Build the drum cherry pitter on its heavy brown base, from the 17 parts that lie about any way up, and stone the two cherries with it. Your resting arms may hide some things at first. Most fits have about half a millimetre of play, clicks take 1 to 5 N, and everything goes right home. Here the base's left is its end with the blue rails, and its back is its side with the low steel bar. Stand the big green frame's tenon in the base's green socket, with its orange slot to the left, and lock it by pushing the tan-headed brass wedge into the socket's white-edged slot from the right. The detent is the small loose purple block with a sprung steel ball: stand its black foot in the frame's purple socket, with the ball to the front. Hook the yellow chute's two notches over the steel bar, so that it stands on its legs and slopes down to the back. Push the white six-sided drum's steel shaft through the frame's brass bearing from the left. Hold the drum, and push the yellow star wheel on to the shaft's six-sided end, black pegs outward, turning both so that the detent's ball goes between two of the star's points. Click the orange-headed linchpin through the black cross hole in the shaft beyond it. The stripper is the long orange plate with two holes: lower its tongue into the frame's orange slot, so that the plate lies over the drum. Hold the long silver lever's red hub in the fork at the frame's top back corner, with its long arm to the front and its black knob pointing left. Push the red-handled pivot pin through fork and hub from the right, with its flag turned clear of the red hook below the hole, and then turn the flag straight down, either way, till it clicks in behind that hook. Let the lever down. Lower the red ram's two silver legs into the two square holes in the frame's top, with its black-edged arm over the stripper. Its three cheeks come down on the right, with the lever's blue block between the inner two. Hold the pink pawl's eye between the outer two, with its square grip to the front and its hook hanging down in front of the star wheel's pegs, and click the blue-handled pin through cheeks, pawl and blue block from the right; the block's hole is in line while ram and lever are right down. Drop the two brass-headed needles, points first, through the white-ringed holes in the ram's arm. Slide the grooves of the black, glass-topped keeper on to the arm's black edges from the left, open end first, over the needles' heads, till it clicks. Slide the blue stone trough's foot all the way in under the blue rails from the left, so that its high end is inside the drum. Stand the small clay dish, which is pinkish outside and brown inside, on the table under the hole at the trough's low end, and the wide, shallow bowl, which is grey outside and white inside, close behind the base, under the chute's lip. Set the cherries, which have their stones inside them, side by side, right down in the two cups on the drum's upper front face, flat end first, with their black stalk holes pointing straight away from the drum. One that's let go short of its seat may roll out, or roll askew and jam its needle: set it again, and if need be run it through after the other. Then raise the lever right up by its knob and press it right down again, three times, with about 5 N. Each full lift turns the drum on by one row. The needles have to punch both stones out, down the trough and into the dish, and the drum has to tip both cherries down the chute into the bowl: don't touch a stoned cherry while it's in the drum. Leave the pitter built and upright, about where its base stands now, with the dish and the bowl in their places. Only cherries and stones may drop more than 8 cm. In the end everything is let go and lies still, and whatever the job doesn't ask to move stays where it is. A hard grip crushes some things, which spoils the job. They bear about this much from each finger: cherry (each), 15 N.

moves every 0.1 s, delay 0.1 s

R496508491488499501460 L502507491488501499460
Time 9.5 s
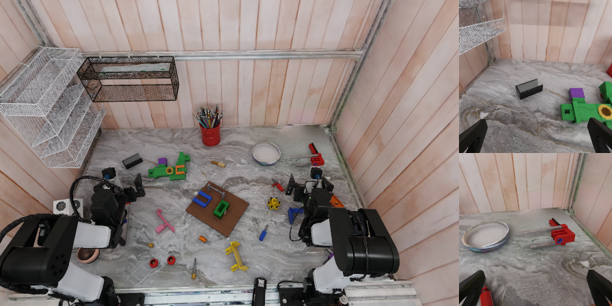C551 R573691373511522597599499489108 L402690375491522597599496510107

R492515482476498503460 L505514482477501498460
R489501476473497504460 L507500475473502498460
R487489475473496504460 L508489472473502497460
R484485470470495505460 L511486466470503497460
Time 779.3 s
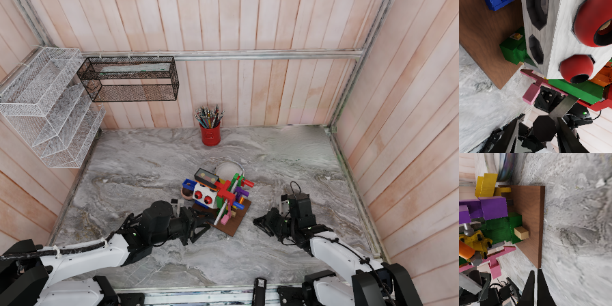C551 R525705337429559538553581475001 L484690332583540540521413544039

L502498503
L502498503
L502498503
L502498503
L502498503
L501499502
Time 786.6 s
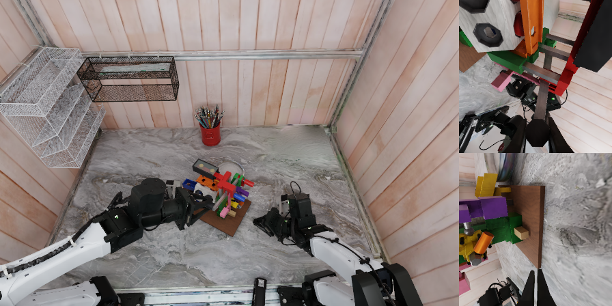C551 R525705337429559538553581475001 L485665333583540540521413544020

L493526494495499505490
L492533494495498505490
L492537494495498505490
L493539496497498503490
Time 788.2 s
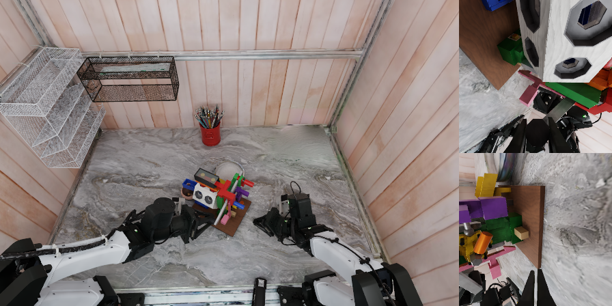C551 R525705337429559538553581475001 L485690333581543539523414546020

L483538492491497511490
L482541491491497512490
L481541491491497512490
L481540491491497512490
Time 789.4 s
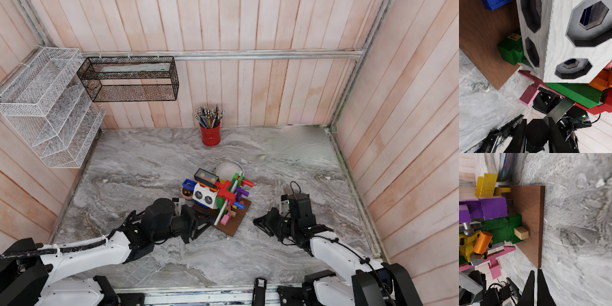C551 R525705337429559538553581475001 L485690333582542540522414546020

L482538492491497512490
L482538492491497513490
L485529493493498510490
L488519495496498507490
L492508496498498504490
L495497497501499501490
L498488498503499499490
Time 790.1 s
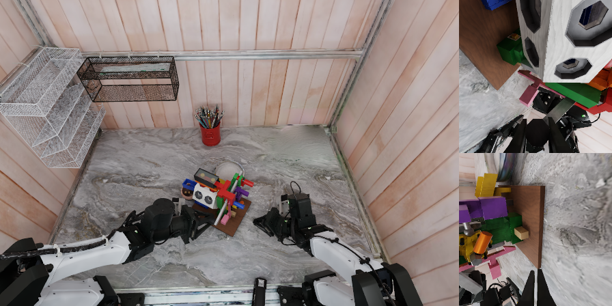C551 R525705337429559538553581475001 L485690333582542540522414546020

L501478499505500496490
L501469500505499495490
L502459501505499494490
L501450501505499493490
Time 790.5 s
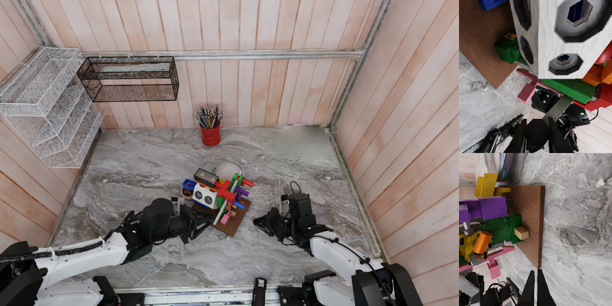C551 R525705337429559538553581475001 L485687332582541540522413545020

L501444501505499493490
L502440503506499493490
L503437505506498493490
L504436508506498492490
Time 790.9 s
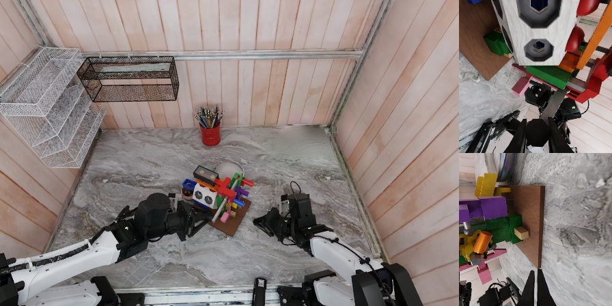C551 R525705337429559538553581475001 L484678332581543539523414546020

L505434511507498492490
L506432512510498489490
L508430513513498486490
L508428514516498483490
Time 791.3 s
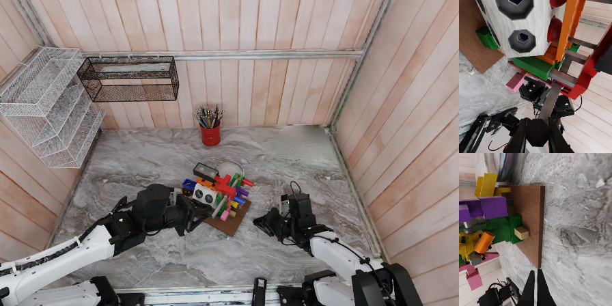C551 R525705337429559538553581475001 L484672332580546538526416548020

L509422515519497480490
L509424515519497480490
L509425515518497480490
L508427514518497481490
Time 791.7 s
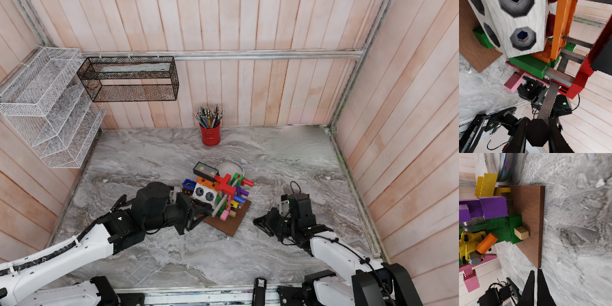C551 R525705337429559538553581475001 L485671332580546538525416548020

L508428514518497481490
L508429514518498481490
L508429514518498481490
L508429513518498481490
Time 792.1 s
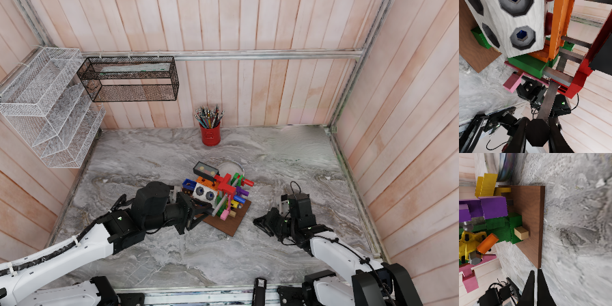C551 R525705337429559538553581475001 L485670332580545538525416547020

L508430513518498481490
L508429513518498481490
L508429513518498481490
L508429513518498481490
L508429513518498481490
L508429513518498481490
L500500500500500500490
L500500500500500500490
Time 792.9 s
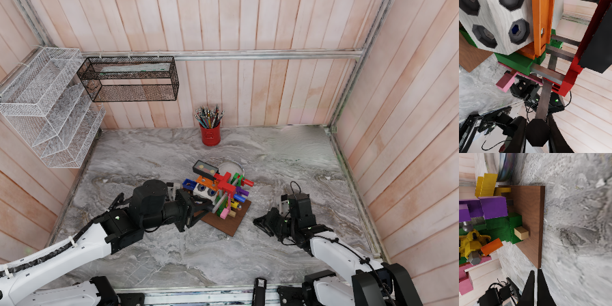C551 R525705337429559538553581475001 L485664334582539541520412543020

L499510498498500502490
L500509499
L500509499
L500509499
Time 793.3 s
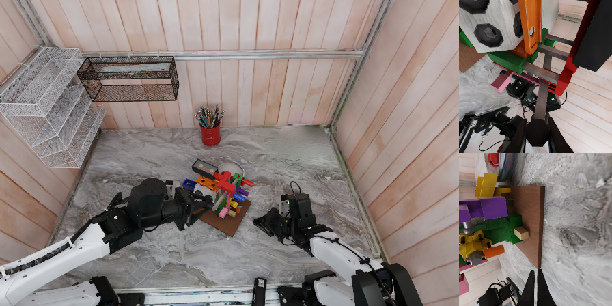C551 R525705337429559538553581475001 L485664333582540541521412543020

L500509499
L500509499
L500509499
L500509499
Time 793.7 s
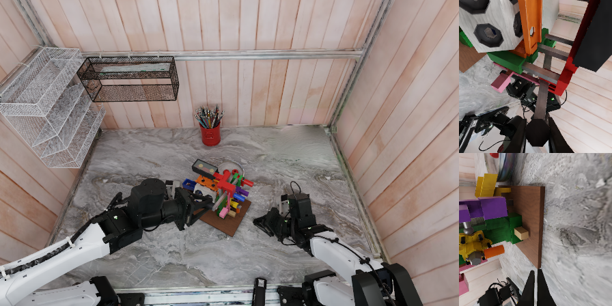C551 R525705337429559538553581475001 L485664333582540541521412543020

L498518497496500503490
L495527495494499504490
L493538492492499506490
L492545490491499507490
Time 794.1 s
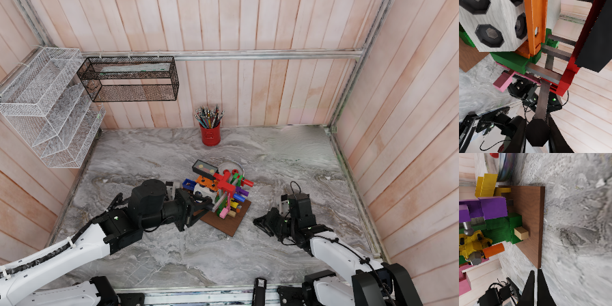C551 R525705337429559538553581475001 L485667333581542540522414545020

L492547491493499506490
L492549492495499506490
L493553494495499505490
L493555496495498505490
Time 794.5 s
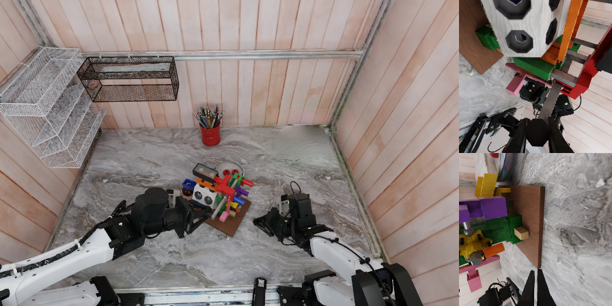C551 R525705337429559538553581475001 L484677331581543540523414546020

L494554499496498505490
L495550499496498505490
L495543499496498505490
L494538498495499505490
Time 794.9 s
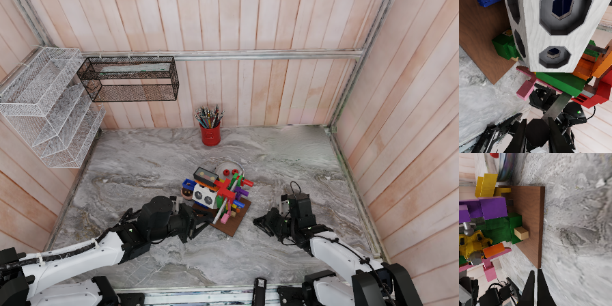C551 R525705337429559538553581475001 L485687332581543540523414546020

L492536497495499505490
L492535496494499506490
L491533496494499506490
L489534494493499508490
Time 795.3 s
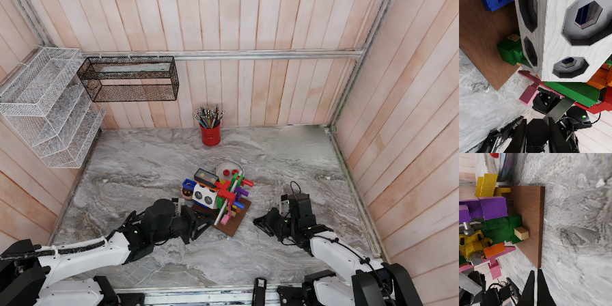C551 R525705337429559538553581475001 L485690333581542541522414546020

L487536493492498509490
L486538493491498510490
L485541492490498511490
L485541492490498512490
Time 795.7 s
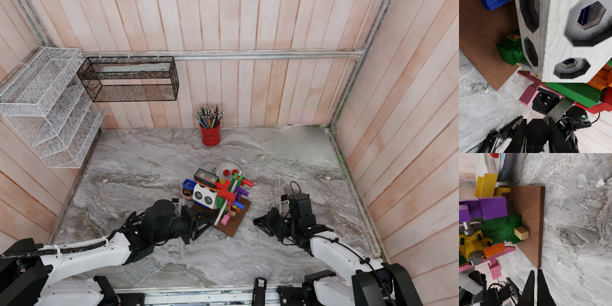C551 R525705337429559538553581475001 L485690333581541541521414546020

L484541492491498512490
L484541492491498512490
L484540492491498512490
L484540492490498512490
L484541492490498512490
L484541492490498512490
L484541492490498512490
L484541492490498512490
L484540492491498512490
L484540492490498512490
L488531493493499509490
L491521494495499507490
L494510496497499504490
L498499497500500501490
L500487498502500499490
L501477499503500497490
L501469500503500496490
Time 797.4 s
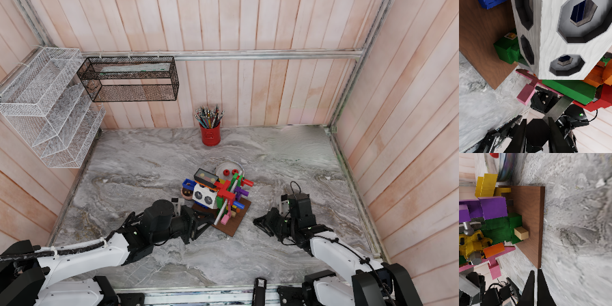C551 R525705337429559538553581475001 L485688333582540541520413545020

L501461500504500496490
L501454501504500496490
L502450502504499496490
L503449505503499496490
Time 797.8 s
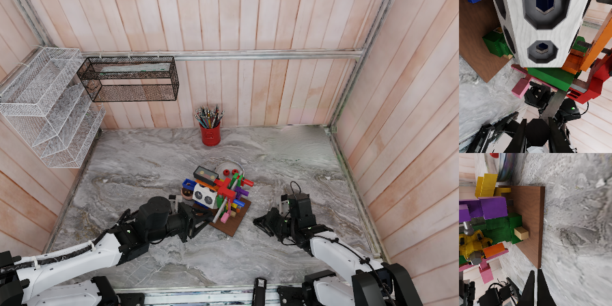C551 R525705337429559538553581475001 L485679332582539541520412544020

L503449507503499496490
L504451509504499496490
L506450510505499495490
L507445511509499491490
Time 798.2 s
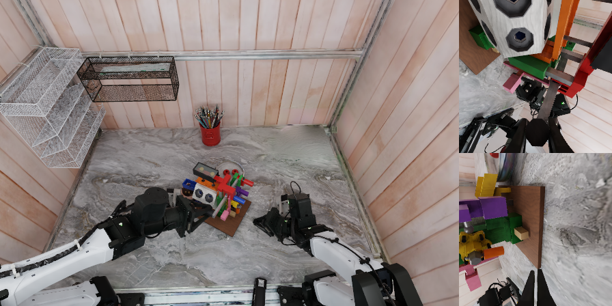C551 R525705337429559538553581475001 L485671332581543541522414546020

L508441512512499487490
L507444512513499486490
L506452510512499487490
L505456509511499487490
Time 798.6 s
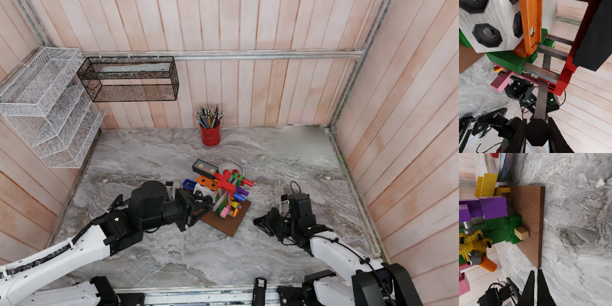C551 R525705337429559538553581475001 L486664333582538543519412543020

L505457508511499488490
L505457508511499488490
L505457509511499488490
L505457509511499488490
L505457508511499488490
L505457508511499488490
L505457509511499488490
L505457509511499488490
L505457508511499488490
L505457508511499488490
L505457508511499488490
L505457509511499488490
L505457508511499488490
L504467506508499490490
L502477504505500493490
L501489502502500496490
L499500500500500499490
L498512497497501502490
L496523495494501505490
L494534493492501507490
L492545490490501509490
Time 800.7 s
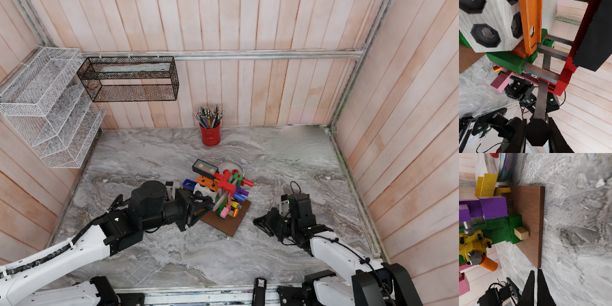C551 R525705337429559538553581475001 L486664333582538543519412543020

L491555489490501509490
L491561489490500509490
L492562492492500507490
L494560495494499506490
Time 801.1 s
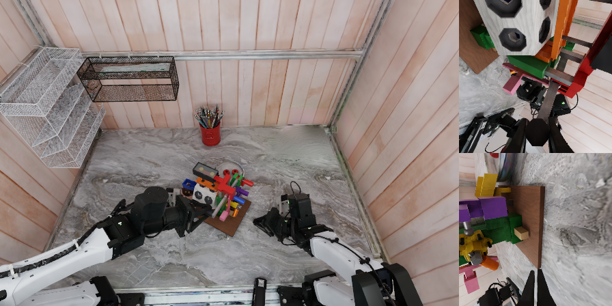C551 R525705337429559538553581475001 L484675331581544540523415547020

L496557498495499505490
L497552499496499504490
L496544500496499503490
L495538499496499504490
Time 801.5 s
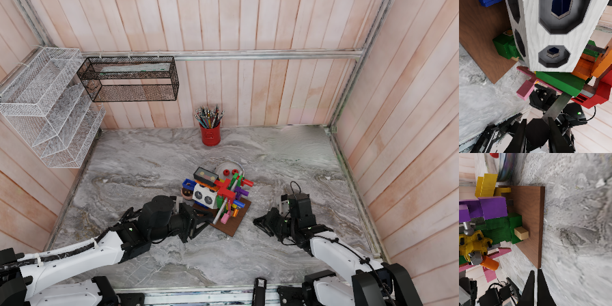C551 R525705337429559538553581475001 L485687332580545541523415547020

L494534498496499504490
L493533497495499505490
L492533497495499505490
L490533495494499507490
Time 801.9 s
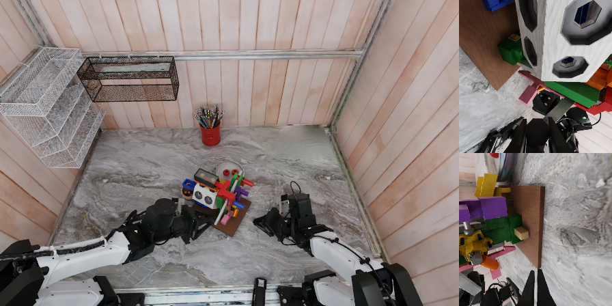C551 R525705337429559538553581475001 L485690333580543541522414547020

L488534494493499508490
L487537493492499509490
L486540493491499510490
L486540493491499511490
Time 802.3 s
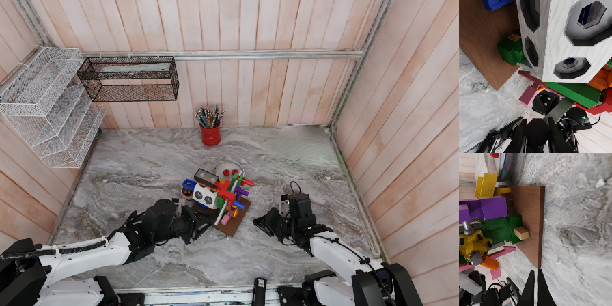C551 R525705337429559538553581475001 L486690333581543541521414547020

L485540493491499511490
L485539493492499511490
L485539493492499511490
L485539493492499511490
L485540493491499511490
L485539493492499511490
L485539493492499511490
L485539493492499511490
L485539493492499511490
L485539493492499511490
L490533490492501508490
L494526488493503506490
L495525489493503506520
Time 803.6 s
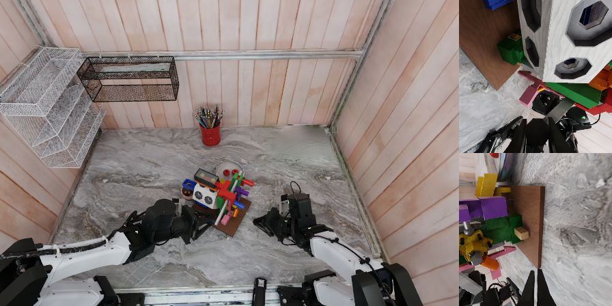C551 R525705337429559538553581475001 L486690333581543541521414547020

L495524490494502505520
L495523491494502505516
L495524491494502506500
L488521487493502506500
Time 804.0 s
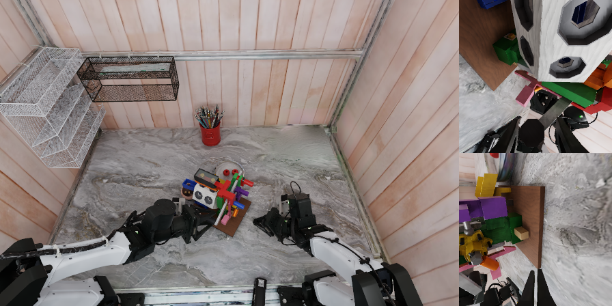C551 R525705337429559538553581475001 L486689333581541542520413546039

L482517484493502506500
L473511479493502506500
L466511474493503507500
L466509472492503507500
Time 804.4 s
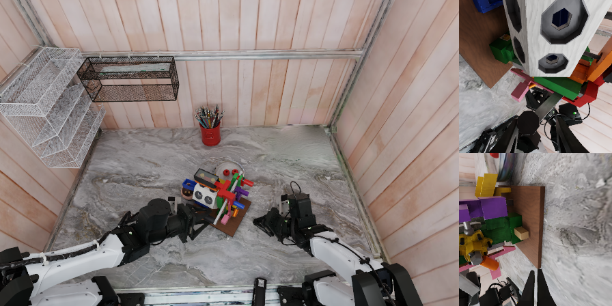C551 R525705337429559538553581475001 L481684332581538544517412545039

L468507473492504508500
L472515472490505510500
L474520473488506511500
L479517476489506510500
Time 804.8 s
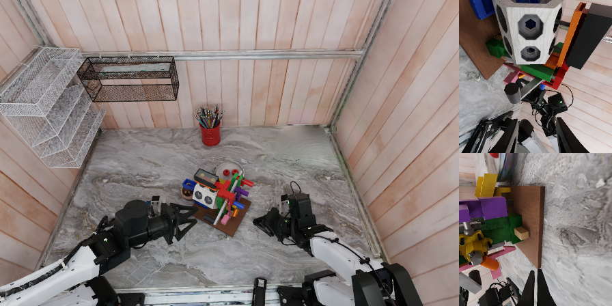C551 R525705337429559538553581475001 L473675329581535547514410542039

L482513478490506509500
L486512479491506508500
L488514481491505508500
L491521483490505508500
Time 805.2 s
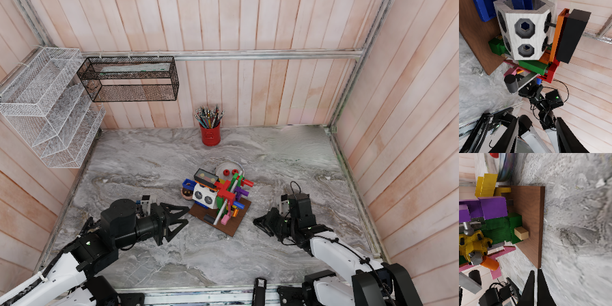C551 R525705337429559538553581475001 L468669327581535547514410542039

L495525485490505508500
L497528486490505508500
L498526487491506507500
L499524487492506507500
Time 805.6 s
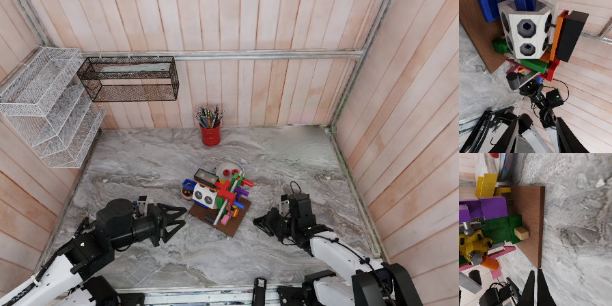C551 R525705337429559538553581475001 L467670326580537547516411543039

L499523488492505506500
L499523488492505506500
L499523488492505506500
L499523488492505506500
L499523488492505506500
L499523488492505506500
L499523488492505506500
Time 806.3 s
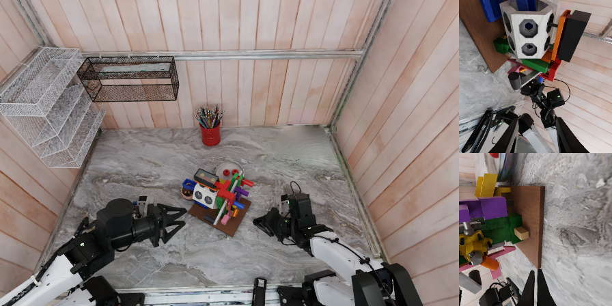C551 R525705337429559538553581475001 L467670326580538546517412544039

L499521490493504505500
L499517492495503504500
L499512495496502503500
L499511496497501502500
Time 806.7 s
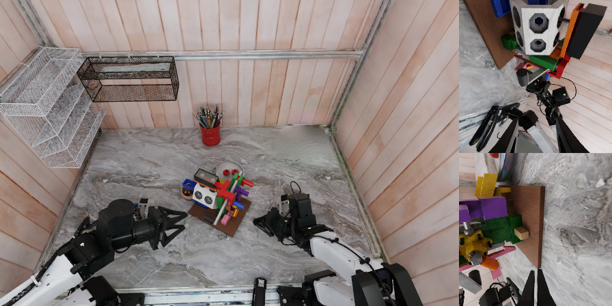C551 R525705337429559538553581475001 L467672324581541542520413546039

L499510497497501502500
L499509498
L499509498
L498509498
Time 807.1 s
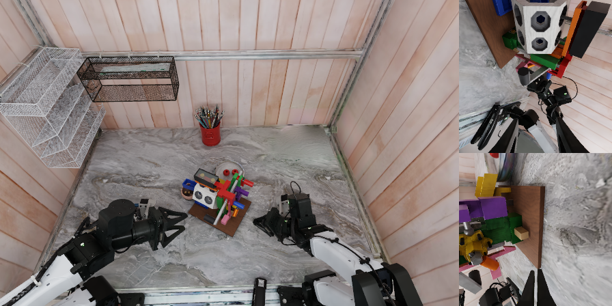C551 R525705337429559538553581475001 L467672323581541541520414546039

L498509499
L498509499
L499508498
L499508498
L499508498
R500500500500500501534 L499508498
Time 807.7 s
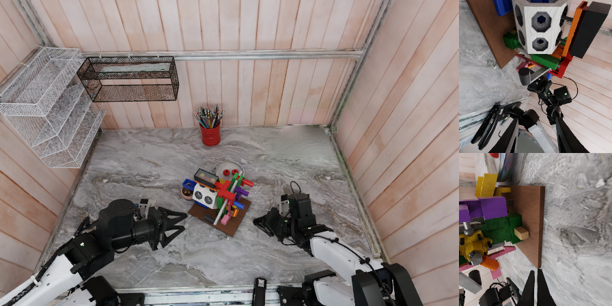C551 R525705337429559538553581475001 L467673323581541541521414546039

R500500500500500500534 L499508499
R500500500500500500519 L499508498
L499508499
L499507499
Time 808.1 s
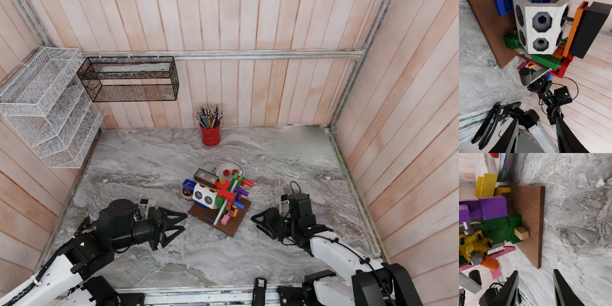C551 R525705337429559538553581475035 L467673323581542541521414547039

L499507499
L499507498
L499507499
L499507499
L499507499
L499507499
L499507499
L499507499
L499506499
L499505499
L499503499
L500502499
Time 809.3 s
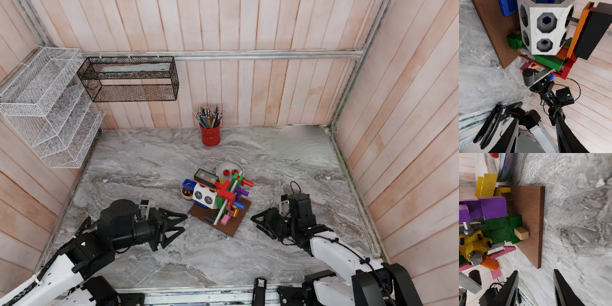C551 R525705337429559538553581475035 L467674323581543540522415547039

hold
hold
hold
hold
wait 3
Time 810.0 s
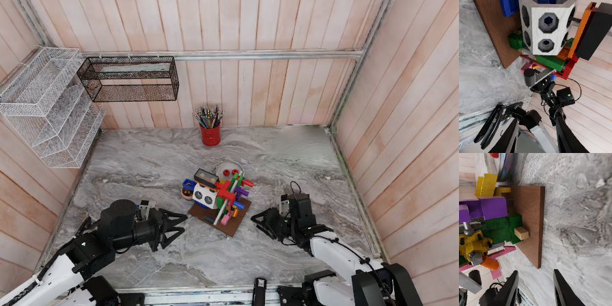C551 R525705337429559538553581475035 L467675323581543540522415548039

hold
hold
hold
hold
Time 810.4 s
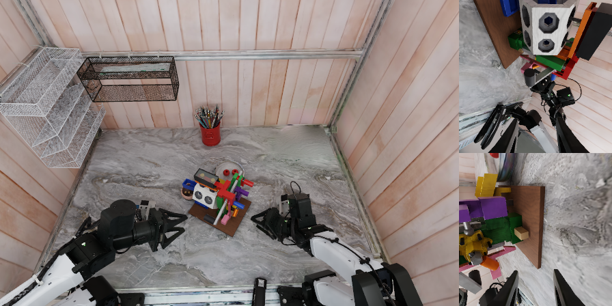C551 R525705337429559538553581475035 L467675323581543540522415548039

hold
hold
hold
hold
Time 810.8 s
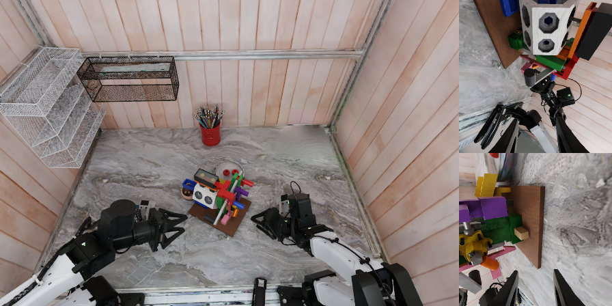C551 R525705337429559538553581475035 L467675323581543540522415548039

hold
hold
hold
hold
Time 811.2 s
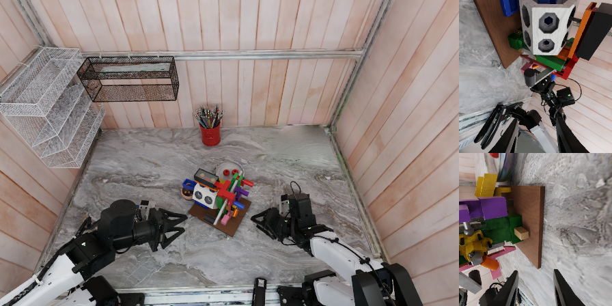C551 R525705337429559538553581475035 L467675323581543540522415548039

done
